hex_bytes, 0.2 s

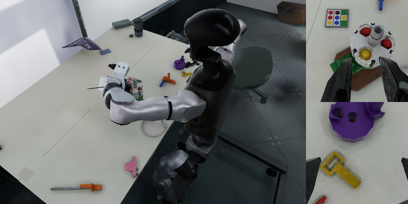R 213 754 913, -34 78 52, 79 -7 61, 83. L -107 617 603, 25 70 66, 93 0 -36, 27. Camera 825, 0 77 64, 100 0 0

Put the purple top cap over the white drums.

7E07B585670B81D924007800800800800800800ADB
